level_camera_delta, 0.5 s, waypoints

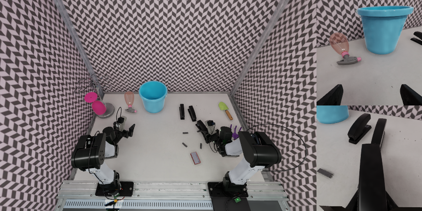R 302 845 466, -40 48 78, 89 2 45, 31. L -215 778 489, 38 22 90, 92 2 -40, 86. Camera 885, -1 77 64, 100 2 0

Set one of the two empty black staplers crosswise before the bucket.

R403486508506457503487 L533519499497541505492
